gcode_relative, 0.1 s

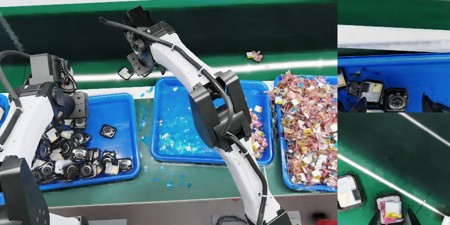R 494 61 26, 30 18 -94, 51 -86 0, 27. L 342 253 68, 33 2 -95, 5 -100 0, 60. Camera 1 -5 828, 39 0 -92, -4 -100 -2

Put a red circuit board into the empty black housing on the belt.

T1 G91 G1 X1.0 Y0.8 Z6.3 A0.2 B-0.4 C0.1 S32.9
T2 G91 G1 X0.0 Y0.0 Z0.0 A0.0 B0.0 C0.0 S60.2
